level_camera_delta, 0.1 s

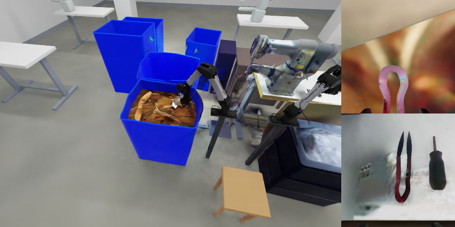R 1268 848 1002, 10 78 62, 98 2 -19, 59. L 137 1056 1058, -2 100 1, 68 1 73, 46. Camera 951, 0 74 67, 100 1 0

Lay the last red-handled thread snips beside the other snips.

R500500500500500500501 L500506499500501499499
